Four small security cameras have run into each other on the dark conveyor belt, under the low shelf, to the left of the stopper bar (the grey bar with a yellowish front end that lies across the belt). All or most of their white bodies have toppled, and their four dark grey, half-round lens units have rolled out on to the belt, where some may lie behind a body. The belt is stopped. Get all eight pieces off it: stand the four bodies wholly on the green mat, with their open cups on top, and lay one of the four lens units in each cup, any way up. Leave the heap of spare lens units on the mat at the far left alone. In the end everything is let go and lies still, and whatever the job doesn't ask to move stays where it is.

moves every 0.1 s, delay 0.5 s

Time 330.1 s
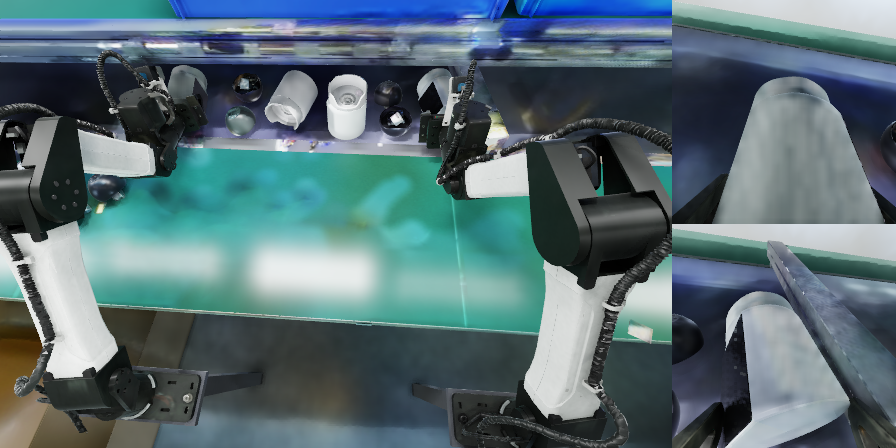C565 R561635383514531594599488490086 L402637400494529595599488510081

R496487461497502501490 L498475458502494499490
R495482454500504502490 L496469457505492499490
R495478454503506502490 L495464459508491499490
R497473456505507502490 L495458461511491499490
R499470456506508502490 L495452462513491499490
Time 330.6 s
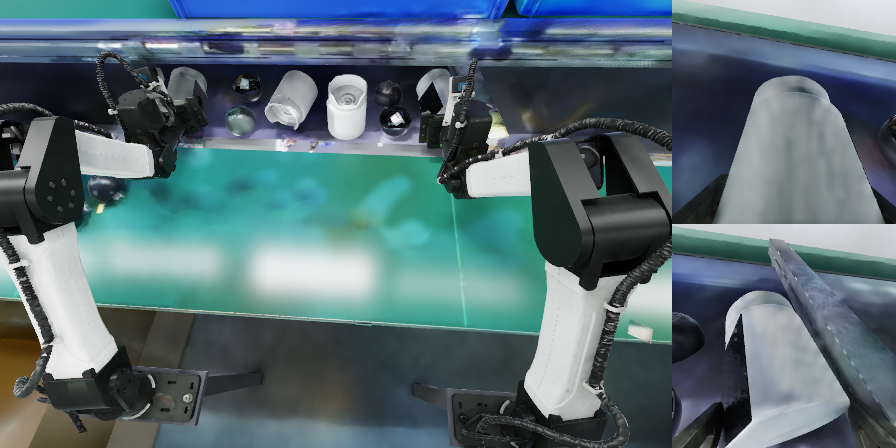C565 R561635382512533594599488491086 L403637397493532595599488511081

R502466457508510503490 L494447463515491499490
R505462459510511503490 L494443464517490499490
R506458460512512503490 L496442465519490500490
R507454462514512503490 L498441466520490500490
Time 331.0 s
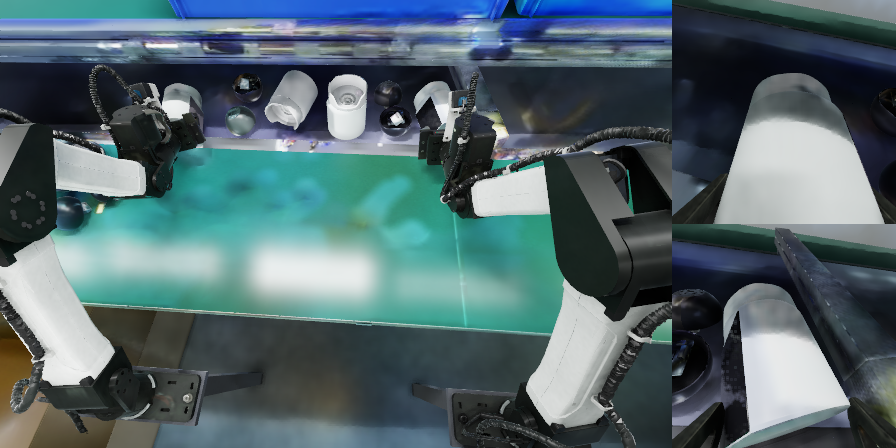C565 R558634369511538592599488493086 L403637383488537592598488517081

R509453462515514503490 L500444466520490500490
R511451463516515503490 L499448465519490500490
R514454463516517503490 L500454464518489499490
R516455463517518503490 L501460463517489499490
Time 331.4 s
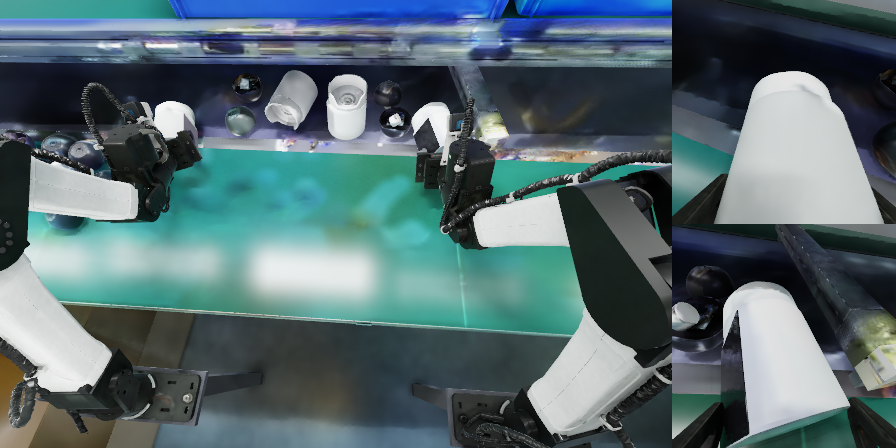C565 R555635354512541590599488492085 L403636368481540590596489525081

R519461463516519503490 L502465464515489499490
R521466462514520503490 L502470464514489499490
R523472463513521503490 L502473465513488499490
R525476463512522503490 L502478465513488498490
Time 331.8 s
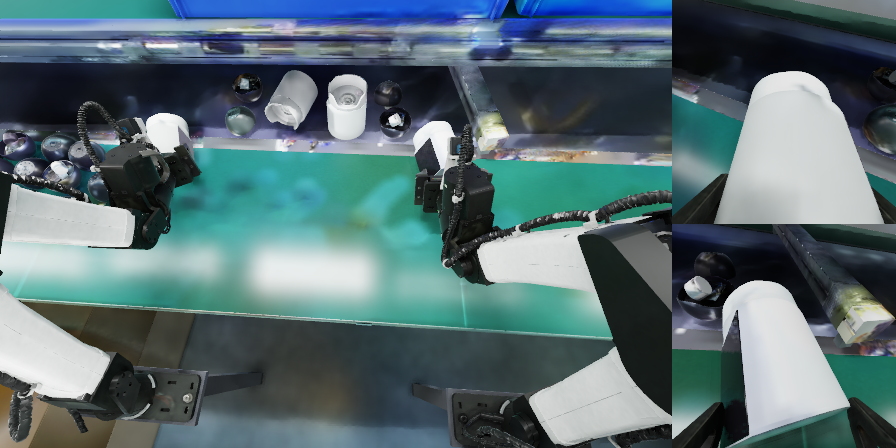C565 R553633340517542589598486488085 L405632355475537589595491531081

R522476475513519503490 L498476477513490498490
R523479476512519502490 L497478478513490497490
R522479478512519502490 L497477480513490497490
R521480476512518502490 L499479478512490497490
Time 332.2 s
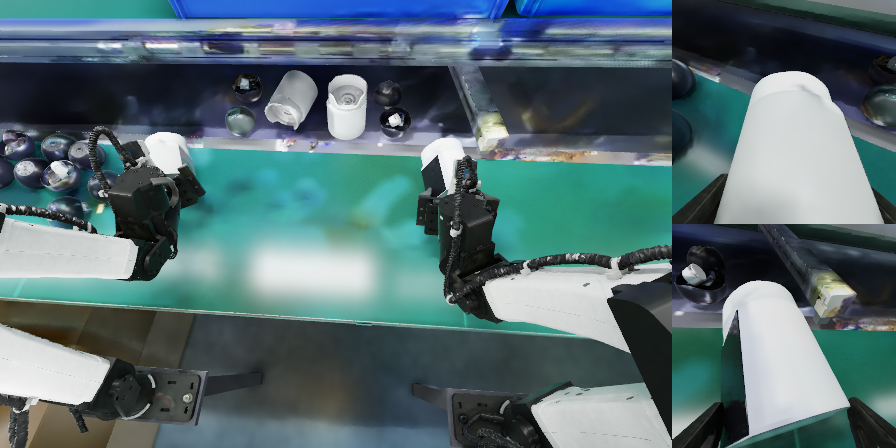C565 R554632327524541588597484480085 L408633342469538587593493536081

R519477483513516502490 L497478485512492497490
R519478485512515502490 L494480486511492497490
R519480486512515502490 L493484486509492497490
R518481485511514501490 L496485485508493497490
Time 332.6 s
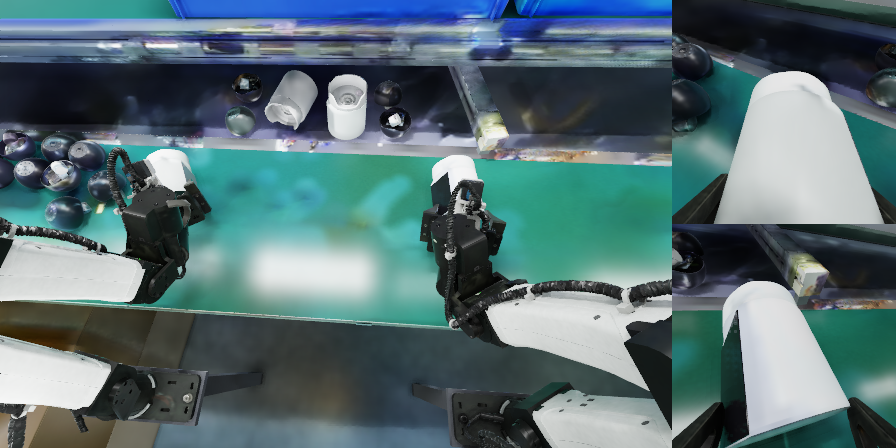C565 R557634318533542584594483472085 L411635334463538585591495541081

R518482485510513501490 L496486487508493497490
R518483485510512500490 L495487487508494498490
R518484485509512500490 L494488487507494498490
R517485485509512499490 L494489487506494498490
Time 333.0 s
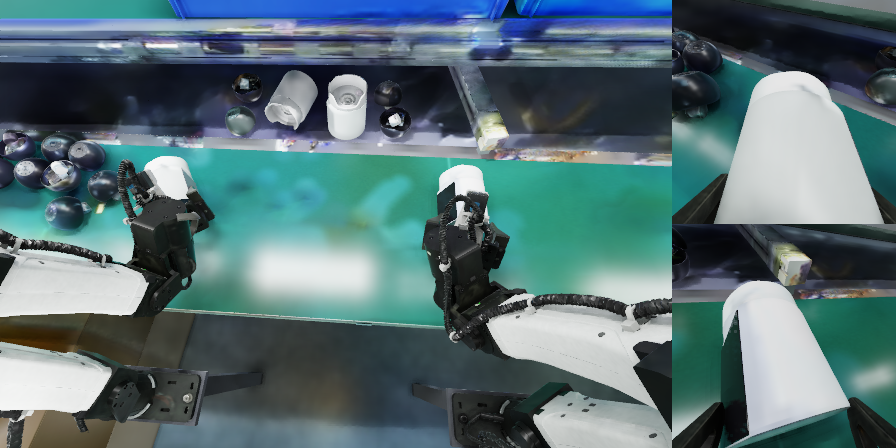C565 R558635313539542582592483465085 L413634329460536584589494544081

R517486485508512499490 L494487488507494498490
R516486487508511499490 L494486490507494498490
R516486489508510499490 L492487492507495498490
R516486491507509498490 L492487494507495498490
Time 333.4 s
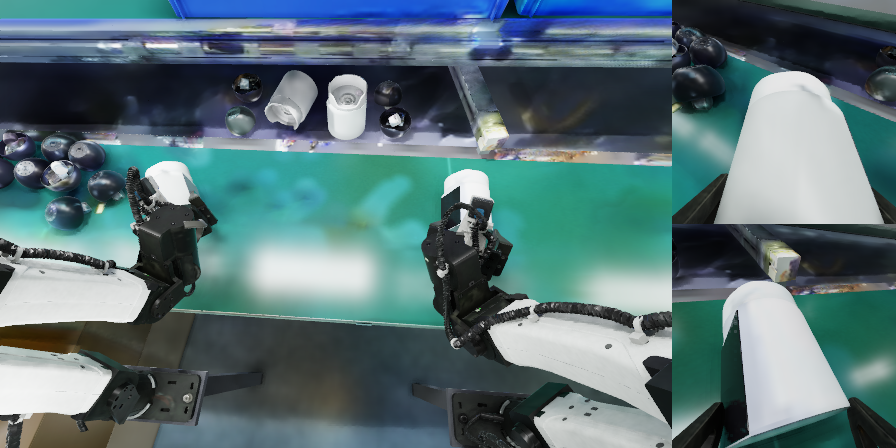C565 R559635311542542581591484461085 L414635326459536584588494546081

R515486492507508498490 L492486495507496498490
R515486492507508497490 L492486495507496498490
R515486492507508497490 L493486496507496498490
R514486493507508498490 L494487497507496498490
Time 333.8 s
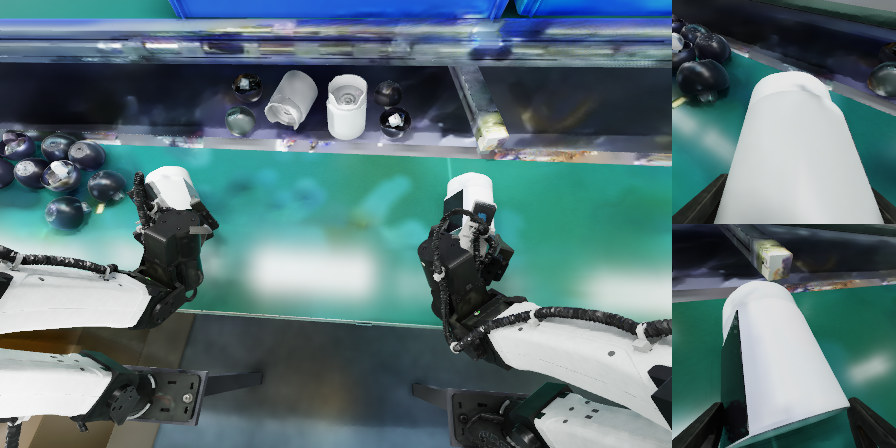C565 R560635309544541580590485458085 L415635324458536583588494548081

R510486497507506499490 L496491500505497499490
R506487501507505500490 L498494500504499499490
R503490502505504500490 L500495501503500499490
R501493503504502500490 L500496501
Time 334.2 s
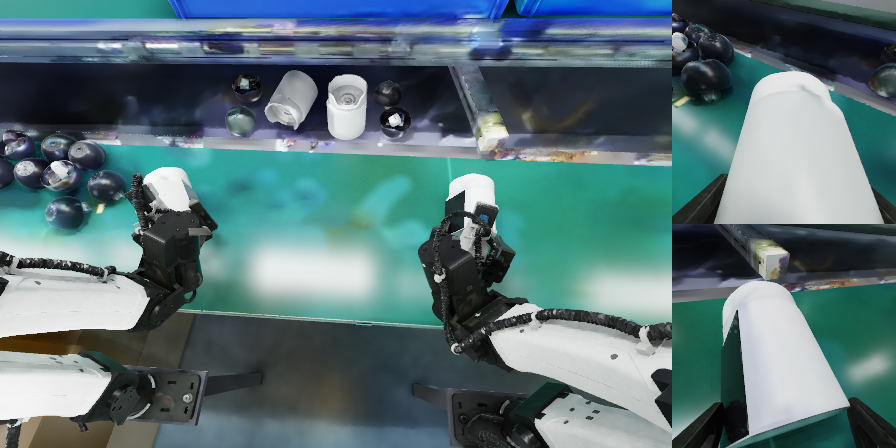C565 R561635308545541579589485457085 L414634323457536583587493548081

R499494503503501501490 L501497502
R498496504503500501490
R497497503
R497497503
